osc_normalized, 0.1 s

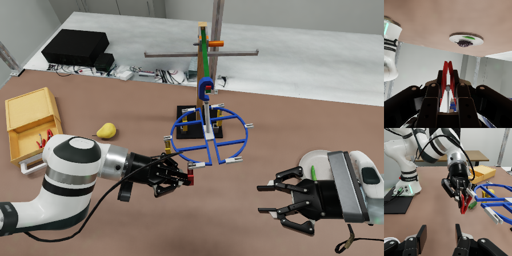R 305 -152 358, -2 91 -42, 100 2 0, 46. L 362 36 259, 6 -91 -40, 98 14 -16, 18. Camera 147 -15 839, 56 9 -82, 15 -99 0

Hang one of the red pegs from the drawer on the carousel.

[0.000, 0.000, 0.000, 0.000, 0.000, 0.000, -0.04, 0.000, 0.000, 0.000, 0.000, 0.000, 0.000, 0.99]
